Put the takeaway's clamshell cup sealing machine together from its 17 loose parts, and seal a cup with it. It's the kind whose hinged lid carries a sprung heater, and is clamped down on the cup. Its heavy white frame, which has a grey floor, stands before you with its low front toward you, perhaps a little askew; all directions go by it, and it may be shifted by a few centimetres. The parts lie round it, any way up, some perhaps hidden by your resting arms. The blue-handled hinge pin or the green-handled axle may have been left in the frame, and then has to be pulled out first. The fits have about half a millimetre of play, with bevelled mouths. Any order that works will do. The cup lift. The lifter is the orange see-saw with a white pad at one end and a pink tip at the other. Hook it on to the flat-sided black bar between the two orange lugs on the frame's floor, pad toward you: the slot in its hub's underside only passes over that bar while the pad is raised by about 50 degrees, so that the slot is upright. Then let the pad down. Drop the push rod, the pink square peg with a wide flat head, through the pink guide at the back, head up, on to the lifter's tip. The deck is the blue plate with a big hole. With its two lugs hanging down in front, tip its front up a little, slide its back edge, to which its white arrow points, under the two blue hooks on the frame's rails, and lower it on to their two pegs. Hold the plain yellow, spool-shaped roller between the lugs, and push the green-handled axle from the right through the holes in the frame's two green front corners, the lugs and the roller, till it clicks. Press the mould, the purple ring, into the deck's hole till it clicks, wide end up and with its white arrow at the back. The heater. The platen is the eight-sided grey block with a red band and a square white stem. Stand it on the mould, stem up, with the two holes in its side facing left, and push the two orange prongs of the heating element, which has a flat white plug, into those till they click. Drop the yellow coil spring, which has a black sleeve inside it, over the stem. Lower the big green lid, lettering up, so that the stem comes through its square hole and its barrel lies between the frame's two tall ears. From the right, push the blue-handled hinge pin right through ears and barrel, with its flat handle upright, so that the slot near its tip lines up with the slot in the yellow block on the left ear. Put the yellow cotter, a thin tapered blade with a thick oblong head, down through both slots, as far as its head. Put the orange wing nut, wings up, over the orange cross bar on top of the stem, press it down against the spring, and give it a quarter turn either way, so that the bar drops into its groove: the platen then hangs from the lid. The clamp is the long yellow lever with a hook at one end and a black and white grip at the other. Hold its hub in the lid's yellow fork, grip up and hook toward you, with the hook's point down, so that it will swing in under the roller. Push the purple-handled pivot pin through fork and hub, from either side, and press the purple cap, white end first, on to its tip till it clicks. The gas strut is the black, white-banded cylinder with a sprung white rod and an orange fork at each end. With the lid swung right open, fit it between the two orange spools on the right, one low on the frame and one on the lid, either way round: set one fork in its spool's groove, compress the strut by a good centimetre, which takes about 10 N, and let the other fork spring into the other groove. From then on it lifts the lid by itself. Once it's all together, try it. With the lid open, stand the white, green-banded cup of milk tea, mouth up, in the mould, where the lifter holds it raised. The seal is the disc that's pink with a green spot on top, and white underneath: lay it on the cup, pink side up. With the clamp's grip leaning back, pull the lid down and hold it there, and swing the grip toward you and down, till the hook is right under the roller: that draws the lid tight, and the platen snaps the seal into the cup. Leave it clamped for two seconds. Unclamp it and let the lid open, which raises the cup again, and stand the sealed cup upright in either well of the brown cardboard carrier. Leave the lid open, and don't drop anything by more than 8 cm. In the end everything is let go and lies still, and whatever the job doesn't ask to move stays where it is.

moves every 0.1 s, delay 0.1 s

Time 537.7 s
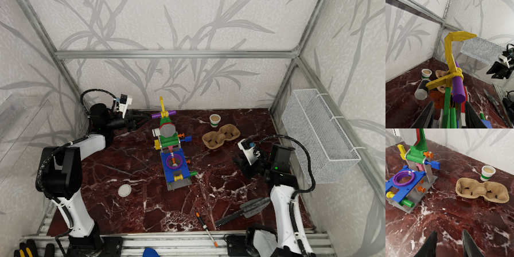C551 R543674355444550566576500565033 L452657395596500529527464411038

L500494492
L500494493
L500497496
hold
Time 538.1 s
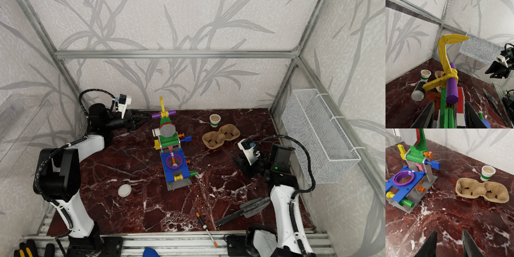C551 R543674355444550566576500565033 L452655393596500529527466410038

L500503500
L500502501
hold
hold
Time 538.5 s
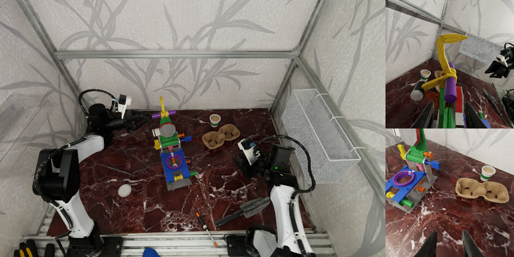C551 R543674355444550566576500565033 L452655393596500529527466410038

L491499496501501502500
L482497490502502504500
L482501476504504508500
L489505463506507512500
L498510459505509513500
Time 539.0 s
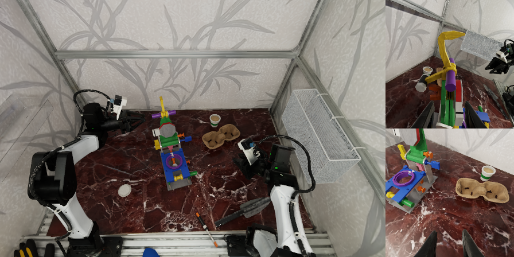C551 R543674355444550566576500565033 L447655391596503529529468410038

L506520457504510514500
L509525457503511514500
L511525457503511514500
L515523456504511515500
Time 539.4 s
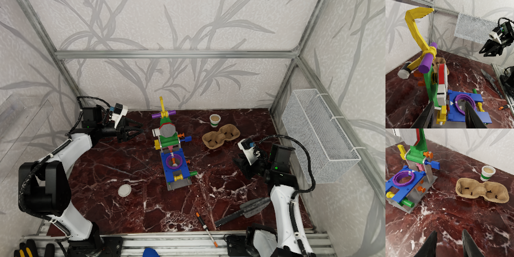C551 R543674355444550566576500565033 L447658379596515523526477406038

L519521455506512515500
L520519458506512514500
L520521459506512514500
L521526460504512514500
